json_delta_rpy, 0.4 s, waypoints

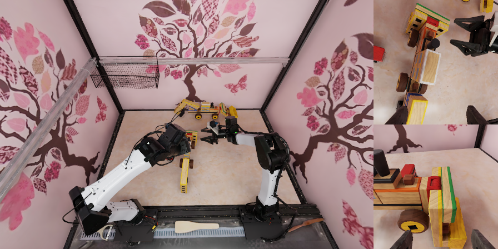R 413 -49 128, 13 96 -25, 99 -13 1, 59. L 246 75 266, 51 -35 -78, 7 -89 45, 60. Camera -123 63 887, 63 -1 -77, -2 -100 0

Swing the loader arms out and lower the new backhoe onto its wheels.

{"right": {"position": {"x": 4.6, "y": 5.6, "z": -3.1}, "rotation": {"roll": 0.0, "pitch": 0.5, "yaw": -0.1}, "grip": 0.65}, "left": {"position": {"x": 7.8, "y": -17.3, "z": -22.4}, "rotation": {"roll": 19.9, "pitch": -2.0, "yaw": -8.2}}}
